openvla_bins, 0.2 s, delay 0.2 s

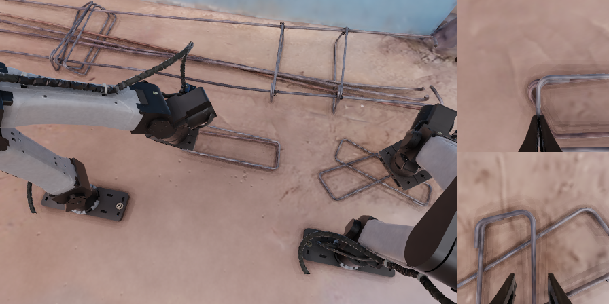R 418 48 726, 32 24 92, 40 85 -36, 35. L -116 -40 744, 4 7 100, 96 26 -6, 4. Camera 713, 0 -39 -92

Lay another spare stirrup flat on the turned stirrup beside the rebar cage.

128 128 128 129 130 129 98 127 129 129 128 128 128 0
